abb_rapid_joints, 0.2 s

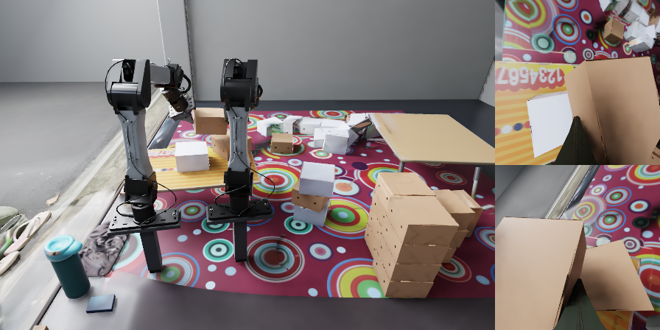R joints -15 92 64 -26 -37 -15, 407 -150 352, 60 46 -66, 32 -89 -33, 0. L joints -16 98 81 -44 15 -18, 397 -12 371, 40 -38 -84, -11 -93 36, 0. Camera -765 -50 822, 86 -14 -50, -16 -99 0
T_ROB_R: MoveAbsJ [-15.1,92.3,63.6,-26.3,-36.7,-14.7], vmax, fine, tool0;
T_ROB_R: g_MoveTo 0.0;
T_ROB_L: MoveAbsJ [-16.0,97.5,81.2,-43.5,14.6,-18.3], vmax, fine, tool0;
T_ROB_L: g_MoveTo 0.0;

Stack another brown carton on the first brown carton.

T_ROB_R: MoveAbsJ [-19.0,101.7,76.0,-36.7,-51.5,-29.6], vmax, fine, tool0;
T_ROB_L: MoveAbsJ [-24.4,101.8,85.3,-40.2,12.6,-30.9], vmax, fine, tool0;
